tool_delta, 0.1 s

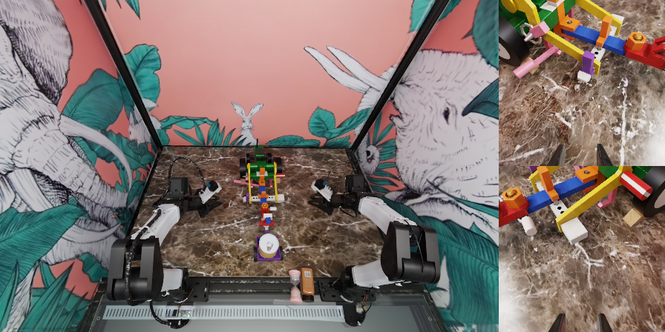R 284 769 442, -71 60 38, 48 2 88, 23. L -119 755 424, 72 56 40, 49 0 -87, 23. Camera 880, 1 77 63, 100 -2 0

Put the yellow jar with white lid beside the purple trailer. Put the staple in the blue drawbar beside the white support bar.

R513501493499506498501 L500500500500500500501
